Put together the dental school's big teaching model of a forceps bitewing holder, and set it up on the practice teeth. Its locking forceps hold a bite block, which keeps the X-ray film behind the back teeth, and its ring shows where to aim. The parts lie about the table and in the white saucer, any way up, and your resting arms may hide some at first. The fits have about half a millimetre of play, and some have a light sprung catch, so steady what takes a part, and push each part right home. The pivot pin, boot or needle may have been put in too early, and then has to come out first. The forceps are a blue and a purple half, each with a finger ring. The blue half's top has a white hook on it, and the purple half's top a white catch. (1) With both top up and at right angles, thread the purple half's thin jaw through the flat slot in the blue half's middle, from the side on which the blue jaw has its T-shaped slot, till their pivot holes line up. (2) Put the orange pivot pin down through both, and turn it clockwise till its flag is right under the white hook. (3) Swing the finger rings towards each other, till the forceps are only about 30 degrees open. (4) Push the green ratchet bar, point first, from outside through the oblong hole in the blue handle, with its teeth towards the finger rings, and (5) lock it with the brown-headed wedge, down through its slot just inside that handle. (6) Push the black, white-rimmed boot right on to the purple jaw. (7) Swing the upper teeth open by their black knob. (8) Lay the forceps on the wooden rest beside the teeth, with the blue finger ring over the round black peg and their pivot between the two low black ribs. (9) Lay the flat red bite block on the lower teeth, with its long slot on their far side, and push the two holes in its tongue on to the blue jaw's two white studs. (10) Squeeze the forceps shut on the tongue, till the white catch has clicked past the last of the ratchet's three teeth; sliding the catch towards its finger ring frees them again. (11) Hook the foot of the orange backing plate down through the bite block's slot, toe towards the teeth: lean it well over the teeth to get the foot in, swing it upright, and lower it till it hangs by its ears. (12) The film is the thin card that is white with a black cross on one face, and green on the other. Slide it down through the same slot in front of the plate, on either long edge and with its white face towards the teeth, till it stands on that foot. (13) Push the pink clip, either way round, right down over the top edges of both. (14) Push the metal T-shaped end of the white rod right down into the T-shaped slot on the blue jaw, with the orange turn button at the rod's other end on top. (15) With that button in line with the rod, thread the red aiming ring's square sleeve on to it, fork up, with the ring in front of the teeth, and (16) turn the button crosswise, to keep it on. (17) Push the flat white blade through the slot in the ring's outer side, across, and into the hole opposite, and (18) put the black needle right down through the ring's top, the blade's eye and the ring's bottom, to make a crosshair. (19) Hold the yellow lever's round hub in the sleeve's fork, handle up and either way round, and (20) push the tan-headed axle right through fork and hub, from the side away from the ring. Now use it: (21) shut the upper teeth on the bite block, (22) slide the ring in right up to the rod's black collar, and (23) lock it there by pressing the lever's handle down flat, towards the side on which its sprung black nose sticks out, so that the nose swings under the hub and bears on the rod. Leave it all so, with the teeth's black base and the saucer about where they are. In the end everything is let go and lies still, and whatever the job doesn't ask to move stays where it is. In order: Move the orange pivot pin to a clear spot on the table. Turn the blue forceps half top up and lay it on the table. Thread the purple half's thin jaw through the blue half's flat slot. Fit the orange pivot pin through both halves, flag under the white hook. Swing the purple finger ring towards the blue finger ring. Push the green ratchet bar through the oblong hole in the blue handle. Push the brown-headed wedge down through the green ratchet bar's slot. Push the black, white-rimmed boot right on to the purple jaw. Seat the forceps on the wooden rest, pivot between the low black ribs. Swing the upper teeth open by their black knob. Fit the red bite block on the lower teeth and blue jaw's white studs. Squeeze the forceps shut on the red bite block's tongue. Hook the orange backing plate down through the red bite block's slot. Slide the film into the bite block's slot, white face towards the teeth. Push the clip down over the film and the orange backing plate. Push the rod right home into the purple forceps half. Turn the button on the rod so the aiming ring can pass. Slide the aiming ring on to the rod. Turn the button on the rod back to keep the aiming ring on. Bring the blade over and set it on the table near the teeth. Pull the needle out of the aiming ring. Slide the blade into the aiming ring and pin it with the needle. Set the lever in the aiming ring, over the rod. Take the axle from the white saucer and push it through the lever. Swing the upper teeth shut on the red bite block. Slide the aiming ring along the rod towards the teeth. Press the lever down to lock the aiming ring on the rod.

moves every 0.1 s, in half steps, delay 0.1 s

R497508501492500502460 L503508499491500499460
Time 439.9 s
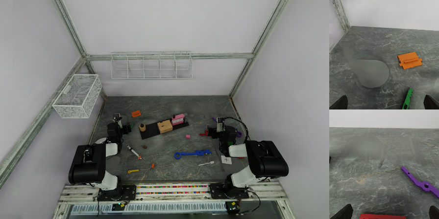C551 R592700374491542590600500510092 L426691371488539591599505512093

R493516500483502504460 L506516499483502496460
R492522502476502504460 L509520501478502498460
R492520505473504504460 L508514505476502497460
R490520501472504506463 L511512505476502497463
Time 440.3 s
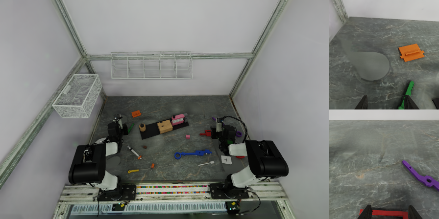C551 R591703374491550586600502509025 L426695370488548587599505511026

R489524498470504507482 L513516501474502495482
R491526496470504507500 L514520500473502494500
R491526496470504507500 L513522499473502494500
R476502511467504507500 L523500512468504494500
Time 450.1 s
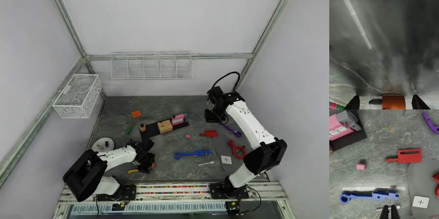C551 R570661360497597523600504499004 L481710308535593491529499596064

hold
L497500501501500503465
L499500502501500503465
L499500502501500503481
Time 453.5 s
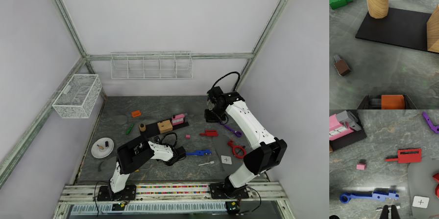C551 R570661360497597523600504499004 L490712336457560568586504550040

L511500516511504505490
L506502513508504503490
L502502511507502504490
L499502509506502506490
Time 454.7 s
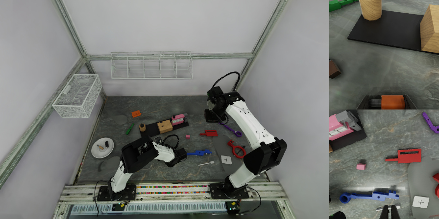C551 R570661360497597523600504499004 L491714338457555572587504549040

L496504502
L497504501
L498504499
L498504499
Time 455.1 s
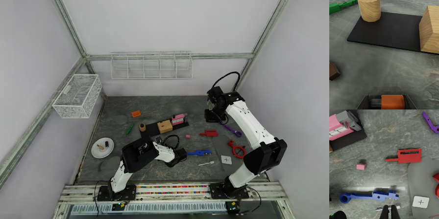C551 R570661360497597523600504499004 L491714338457554572587505548040

hold
L498504499
L499504497
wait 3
L498502499498500499514
L499502497498500499513
L499502497498500499510
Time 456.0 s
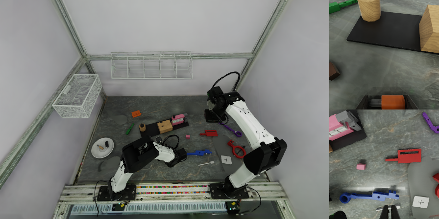C551 R570661360497597523600504499004 L491715338457555572587505548052

hold
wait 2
L502494494497498501500
L500492488
L503488485
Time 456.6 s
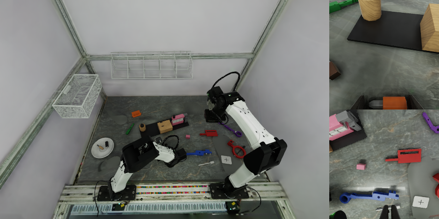C551 R570661360497597523600504499004 L491715338457555572587505549052

L504484483
L510480480
L513476480
L514474485
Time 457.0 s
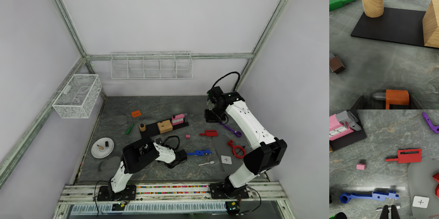C551 R570661360497597523600504499004 L492714335457557570587506549052

L513474491506500502500
L508476498506500502500
L505478503506500502500
L504480505506500502500
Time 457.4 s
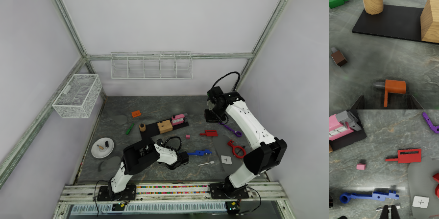C551 R570661360497597523600504499004 L493713333457558569587506549052

L506480506509500501500
L506478506509500501500
L506478506508502503500
L506480506508502503500
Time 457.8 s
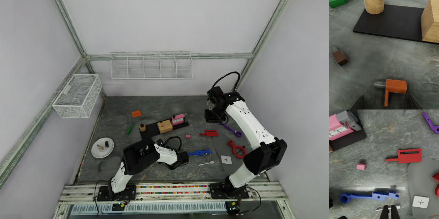C551 R570661360497597523600504499004 L493713333457558569587506549052

L503484507508502503500
L501486506506502502500
L500490504
L501494503
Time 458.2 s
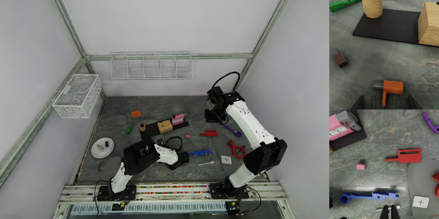C551 R570661360497597523600504499004 L493712333457556571587506549052

L501494503
hold
hold
hold
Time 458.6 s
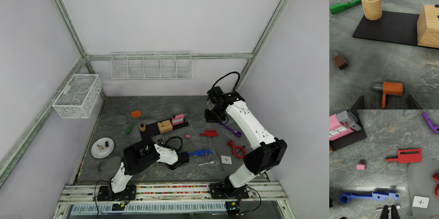C551 R570661360497597523600504499004 L493711334457555571587506549052

L517494492497510498500
L531488484492520497500
L543486478489528495500
L548488474484532495500
L556488465483536494500
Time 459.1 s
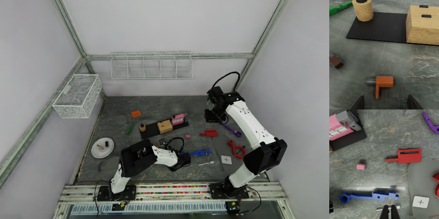C551 R570661360497597523600504499004 L498707331466557575592506538052

L565484454481542493500
L574484448480546490500
L578484445479548489500
L555496462482536491500
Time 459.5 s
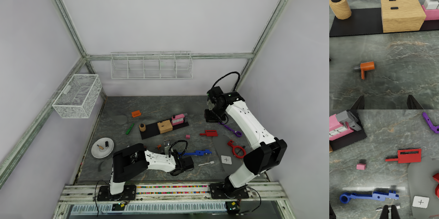C551 R570661360497597523600504499004 L506702325485562577599504517052

L552502467484534492500
L549508467484532492500
L555506466485532490500
L546504473488524490500
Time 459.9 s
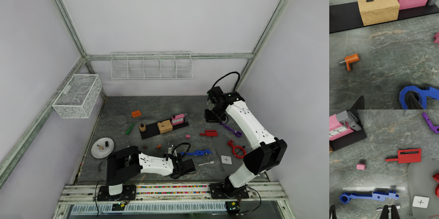C551 R570661360497597523600504499004 L511701321497566575600503501052

L538512477489520491500
L532520480489516491500
L532524480489516491500
L531522482489514491500
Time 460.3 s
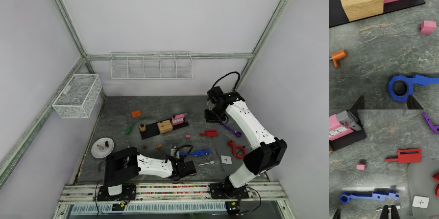C551 R570661360497597523600504499004 L513701319504568573600502493052

L531520482491514492500
L526518486491512492500
L521522485493512493500
L520524484492510495500
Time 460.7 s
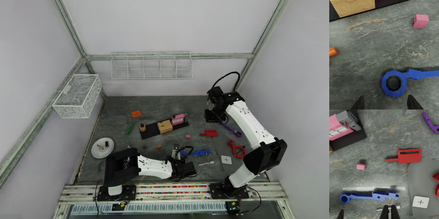C551 R570661360497597523600504499004 L515703318508570571599500489052

L520524484492510495500
L520518487492508495500
L516518489493506496500
L514518490493506496500
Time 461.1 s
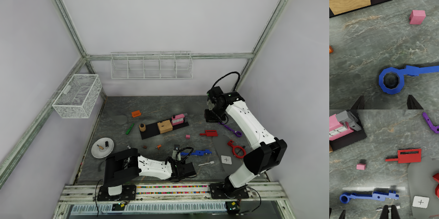C551 R570661360497597523600504499004 L516703317510570571599500486052

L513518491493504496500
L513518491493504496500
L513518491493504496500
L510516492495504497500
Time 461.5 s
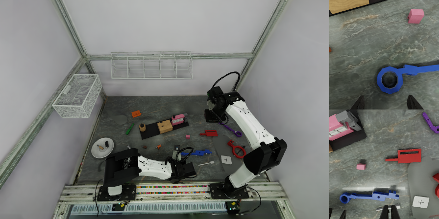C551 R570661360497597523600504499004 L517704317512571570599498485052

L506514494
L502510497
L501506498
hold
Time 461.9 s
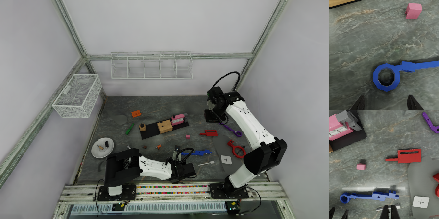C551 R570661360497597523600504499004 L517705316513572568599497484052

hold
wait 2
L505510515
L508518524501500498500
L513522532
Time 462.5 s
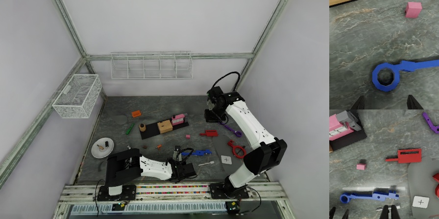C551 R570661360497597523600504499004 L518707316513572568599498483052

L511514531502500494500
L509510527502500494500
L508508522
L506510520
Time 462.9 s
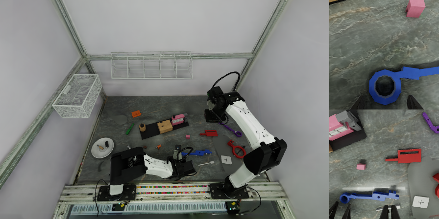C551 R570661360497597523600504499004 L519710320514571568598497483052

L503512521500498500500
L501508517
L499508516
L504504517
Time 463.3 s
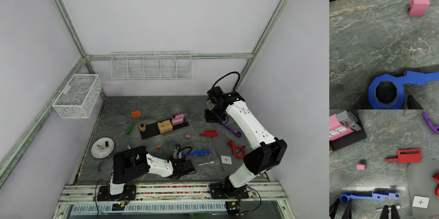C551 R570661360497597523600504499004 L519712321513572568598498483052

L504502517
L501502513
L501500510
L499498509
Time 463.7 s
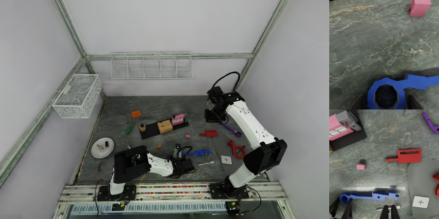C551 R570661360497597523600504499004 L519713322514572568598497483052

L499498509
L499500509
L498500506
hold
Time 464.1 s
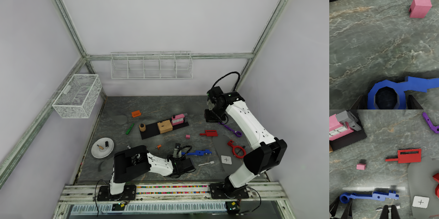C551 R570661360497597523600504499004 L519713323514572568599497484052

hold
hold
L500500500500498500477
L500500500500498500477
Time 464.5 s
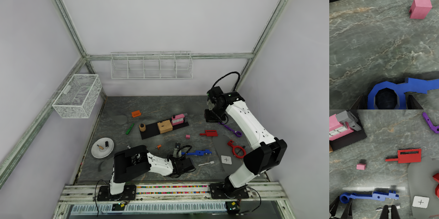C551 R570661360497597523600504499004 L519713323514572568599497484043

L500500500500498500488
L500500500500498500489
L500500500500498500489
L500500500500498500489
R483500501507500512530
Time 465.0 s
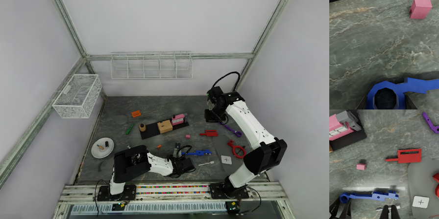C551 R570661360497597523600504499004 L519713323514572569599497484042

R467500500513502525530
R453500499518504535516
R443498499521504542500
R438502489521504545500
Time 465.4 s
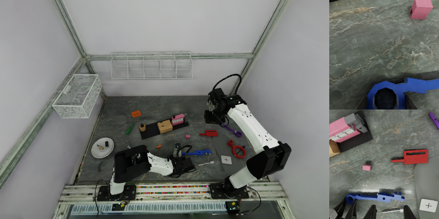C551 R566662358486595529599515498033 L519713323513572569599496484042

R435510475521502549500
R432512466521502552500
R428506468524502556500
R426504471525502557500
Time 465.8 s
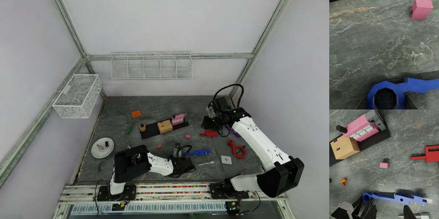C551 R559667350467587537593536499033 L519713323513572569599496485042

R427504472524504556500
R431506475522504555500
R435500480521502549500
R444496488518502542500
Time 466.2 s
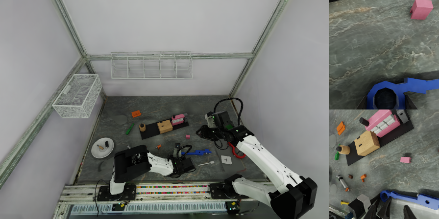C551 R551672341449574544583556501033 L519713323513572569599496485042

R451492495517502537500
R459490497514502533500
R465492499513502528500
R469492499513502525500
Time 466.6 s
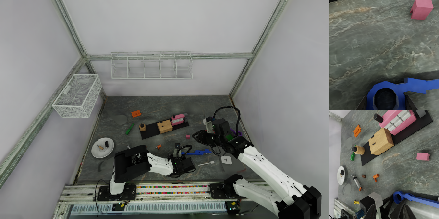C551 R546673338440564549574567504033 L519713323513572569599496485042

R476490504510500518500
R482494503507500514500
R483496501507498512500
R484504495505498510500
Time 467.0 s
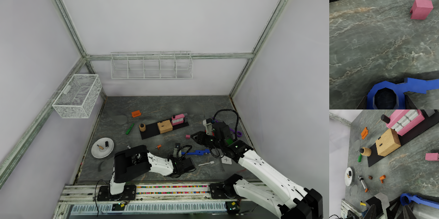C551 R544673338437559551570571505033 L519713323513572569599496485042

R485506490505498508500
R488502497505498508500
R490498501506498506500
R494498506504500505500
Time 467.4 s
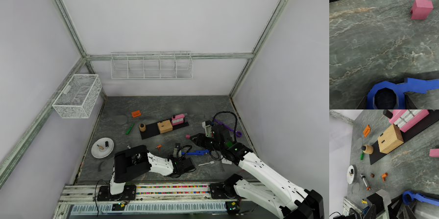C551 R543674336435557550568573506033 L519713323513572569599496485042

R494498506505500503500
R494498506
R494498506
R497500505
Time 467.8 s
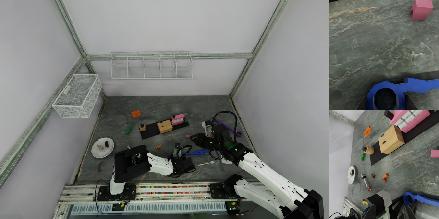C551 R542674336434556550568573507033 L519713323513572569599496485042

R498500503
hold
hold
L489482498497504501490
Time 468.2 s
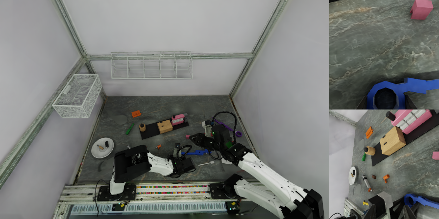C551 R542674337434555551567574508033 L519713323513572569599496485042

L479464496494506501490
L450462496486506496490
L426462497481506488490
L422466500479504482490
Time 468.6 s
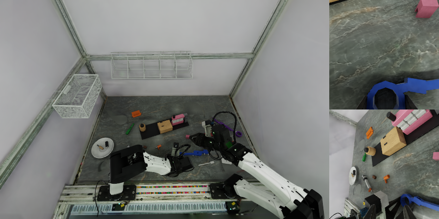C551 R542674337434555551567574508033 L511710323512575565599497484042

L438472501471500472490
L455476500463500465490
L476478501459498460490
L492478497456498458490
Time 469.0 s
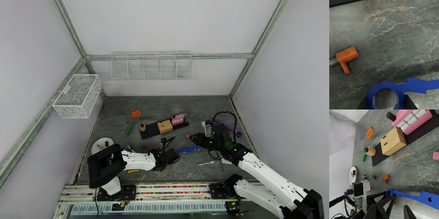C551 R542674337434555551567574508033 L499708326516582556599487491042

L514476493457500456490
L524474489455500455490
L535466489456500453490
L546454494457498449490
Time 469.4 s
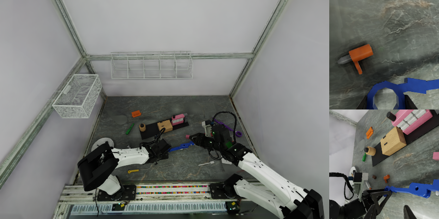C551 R542674337434555551567574508033 L495708327527590535595470503042

L558442499459498445490
L560440498461498446490
L560440496460498448490
L559444493457500449490
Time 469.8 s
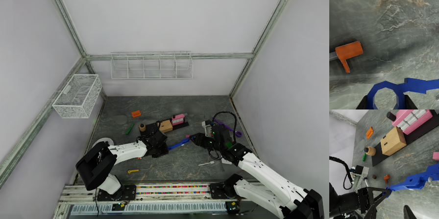C551 R542674337434555551567574508033 L499703329544588520587453516042

L558440495456502450490
L560436496457502449490
L560428496458504447490
L561424494458504447490
